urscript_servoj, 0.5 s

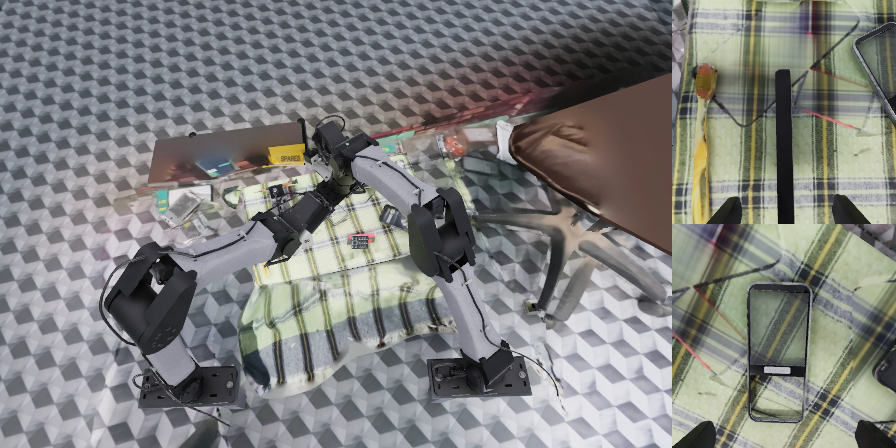R joints 34 135 120 -60 -2 -9, 430 -14 71, 18 18 -97, 68 -73 -1, 84. L joints -44 102 66 -35 -25 -54, 328 99 77, 51 11 -85, 24 -97 2, 55. Camera -103 -17 950, 46 0 -89, -3 -100 -2
servoj([0.5862, 2.3645, 2.0935, -1.0399, -0.0401, -0.1657]) # right
rq_move(23) # right
servoj([-0.7658, 1.7811, 1.1511, -0.6060, -0.4362, -0.9499]) # left
rq_move(102) # left

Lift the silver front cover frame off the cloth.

servoj([0.6128, 2.4194, 2.1059, -0.9868, -0.0210, -0.1110]) # right
rq_move(22) # right
servoj([-0.7907, 1.7171, 1.2221, -0.7752, -0.4418, -0.9839]) # left
rq_move(101) # left
